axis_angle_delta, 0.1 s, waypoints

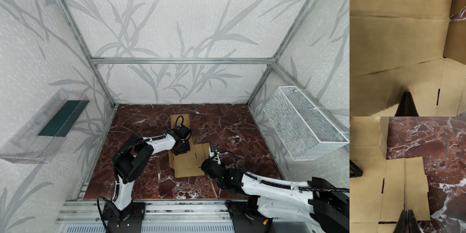R 227 -140 73, 74 3 -67, 5 -100 1, 0. L 313 -11 16, 15 -37 -92, 3 -92 38, 0. Camera -49 60 798, 64 0 -77, -1 -100 0

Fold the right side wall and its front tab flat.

right position: 0.4 0.8 0.4; rotation: -0.07 0.27 0.96 12.8
left position: -0.1 -0.1 1.4; rotation: 0.00 1.00 0.00 0.5
